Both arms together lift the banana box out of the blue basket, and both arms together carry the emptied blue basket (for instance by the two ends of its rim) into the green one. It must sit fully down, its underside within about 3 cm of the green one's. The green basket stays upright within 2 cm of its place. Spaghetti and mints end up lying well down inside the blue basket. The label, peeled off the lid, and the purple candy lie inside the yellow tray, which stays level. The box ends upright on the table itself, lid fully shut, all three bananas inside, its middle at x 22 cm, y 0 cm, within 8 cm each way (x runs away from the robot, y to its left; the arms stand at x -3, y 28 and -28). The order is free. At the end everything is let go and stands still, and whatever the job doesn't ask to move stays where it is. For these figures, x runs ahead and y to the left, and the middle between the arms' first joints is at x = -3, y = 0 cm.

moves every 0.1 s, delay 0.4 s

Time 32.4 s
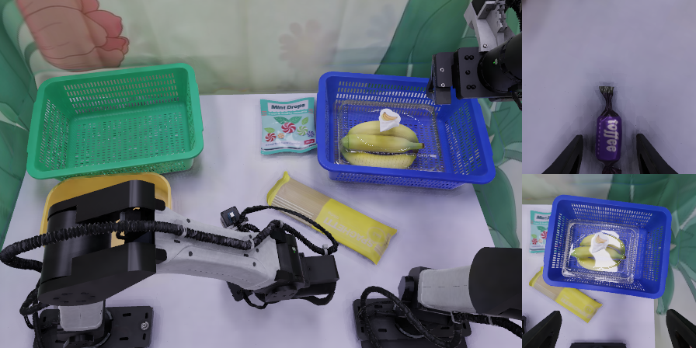C560 R575618353499589546600500503094 L491691309476587544589501546049

L499500500500500500494
L500500500500500500494
L500500500500500500494
L499500500500500500494
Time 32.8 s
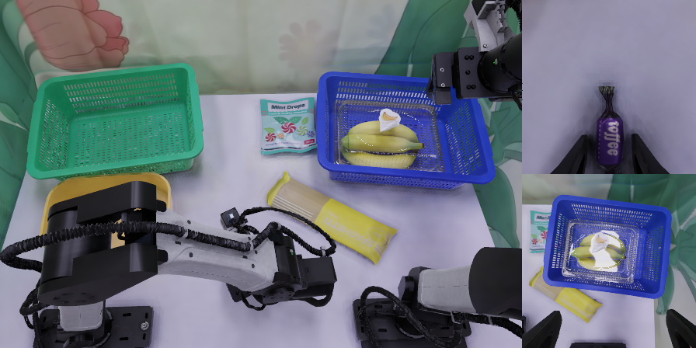C560 R575618353499589546600500503094 L491692309477587544590501544040

L499500500500500500494
L499500500500500500494
L500499500500500500494
L500499500500500500494
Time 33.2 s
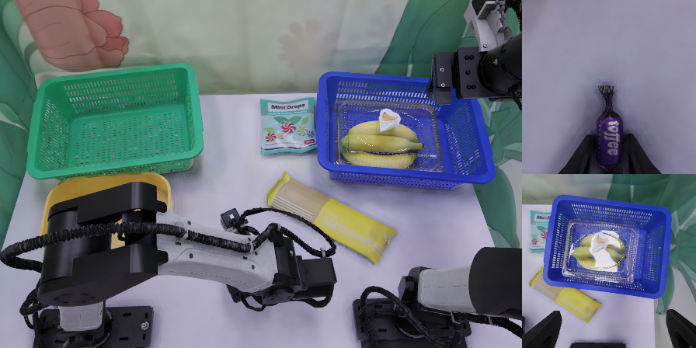C560 R575618353499589546600500503094 L491692309478587544590501544032

L500499500500500500494
L500499500500500500495
L500499500500500500495
L500499500500500500507
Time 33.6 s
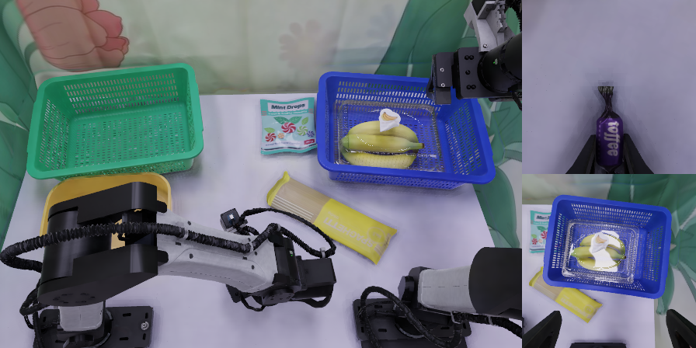C560 R575618353499589546600500503094 L490692309477587544590501544025

hold
hold
hold
R496507495500495500500 L498484500
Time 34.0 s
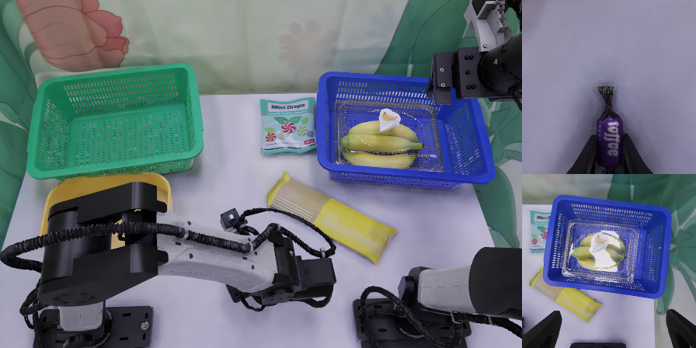C560 R575618353499589546600500503094 L490692309477587544590501544024

R492514490501489500500 L497469500
R491515488501488501500 L496465500
R489512487504485501500 L495454502500499499500
R487510489506483501500 L491450503
R484514488505480501500 L487446504499497500500
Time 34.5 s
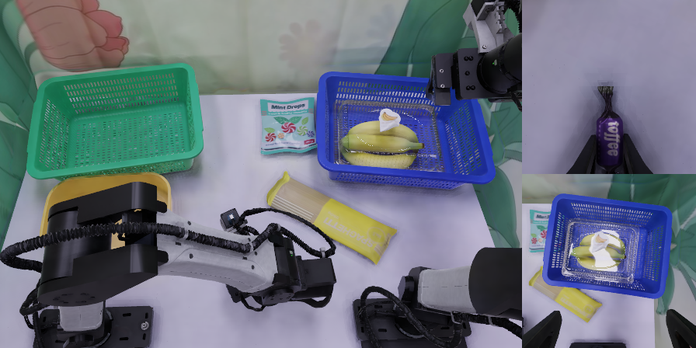C560 R575619352498589545600500505094 L490692309477587544590501544024

R486509492505483501500 L488455503
R486510492505483501500 L477463508499494501500
R486512491505482501500 L466470512498490501500
R484516487505480501500 L458471516497487500500
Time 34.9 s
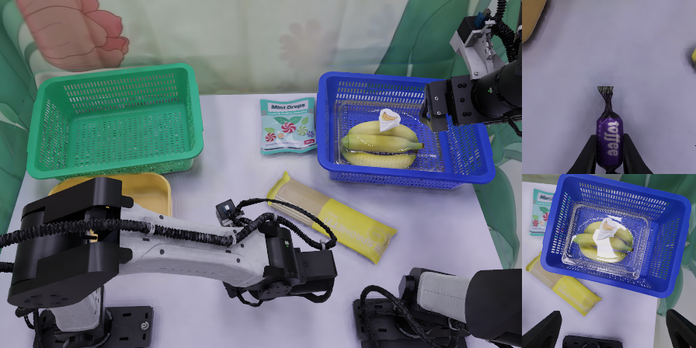C560 R573626347492590543599501516094 L489681309478587544590500544024

R486510490505483501500 L463477511497490500500
R485510491505483502500 L460487510496489501500
R485511490505482502500 L458495510495488501500
R484516487504481502500 L452498513494486500500
